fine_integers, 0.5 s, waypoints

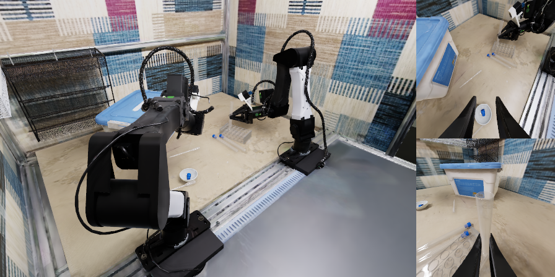R 325 -230 81, 59 79 -15, 80 -60 -1, 13. L 193 90 200, 45 -64 -62, -82 -58 0, 33. Camera -327 460 564, 65 -54 -54, -64 -77 0
32534,-23008,8075,-18077,-9039,-15424,1336,19309,9034,20014,22321,-11587,10834,3269

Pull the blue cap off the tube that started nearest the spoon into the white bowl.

32503,-22956,8143,-18071,-9117,-15308,2756,19294,9065,20316,22273,-11605,10941,3362
